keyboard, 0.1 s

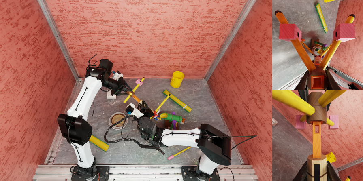R 40 657 435, -8 3 100, 64 -76 8, 28. L -37 598 482, 75 66 11, 65 -76 9, 30. Camera 883, 1 77 63, 100 -1 0

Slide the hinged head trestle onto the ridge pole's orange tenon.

R> x28 L> d1 f1 s1 x30
